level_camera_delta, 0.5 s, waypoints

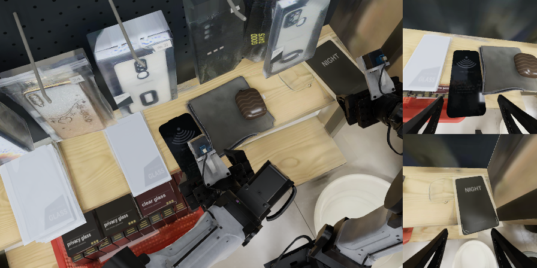R 340 752 402, -24 68 69, 92 -6 38, 76. L 12 755 235, -32 64 70, 87 -9 48, 93. Camera 801, 0 93 37, 100 0 0

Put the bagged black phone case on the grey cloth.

R498496497502500498501 L498501495497500500501
